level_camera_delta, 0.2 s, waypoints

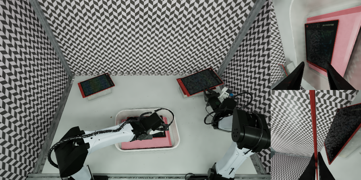R 402 717 578, -24 0 97, 24 97 6, 5. L 46 771 361, 15 85 51, 7 51 -86, 53. Camera 882, -2 78 63, 100 2 0

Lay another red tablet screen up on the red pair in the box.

R481479485505503472495 L476479505504495501501
